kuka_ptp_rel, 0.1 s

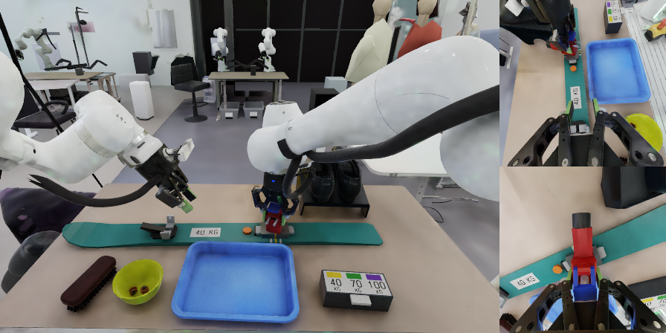R joints 37 24 -6 -100 5 123 52, 547 -65 69, -5 2 -100, -35 -94 0, 45. L joints -40 -1 26 -128 -43 128 105, 510 169 153, 1 -58 -82, -100 -1 0, 42. Camera -99 1 590, 88 1 -47, 1 -100 0

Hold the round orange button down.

R: PTP_REL {A1 0.89, A2 0.00, A3 -1.02, A4 -0.15, A5 0.87, A6 0.36, A7 7.68}
R: GRIP(4.6)
L: GRIP(41.5)
